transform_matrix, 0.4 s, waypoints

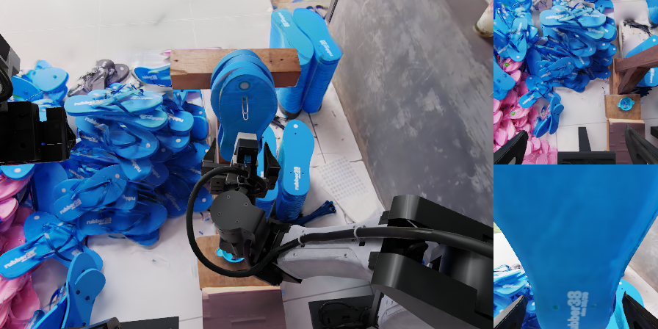R 324 -4 443, 99 -12 -6, -13 -99 -7, 91. L 271 285 579, 45 0 -89, 1 -100 1, 92. Camera 23 41 951, 46 -9 -88, -10 -99 5
right matrix: 0.052 -0.128 0.990 0.324 -0.079 -0.989 -0.123 -0.004 0.995 -0.072 -0.062 0.443; gripper: 0.091
left matrix: 0.892 0.014 0.451 0.271 0.016 -1.000 0.001 0.285 0.451 0.007 -0.892 0.579; gripper: 0.092

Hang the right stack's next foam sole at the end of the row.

right matrix: 0.052 -0.127 0.991 0.299 -0.081 -0.989 -0.123 -0.001 0.995 -0.074 -0.062 0.441; gripper: 0.092
left matrix: 0.892 0.014 0.452 0.271 0.016 -1.000 0.001 0.285 0.451 0.006 -0.892 0.580
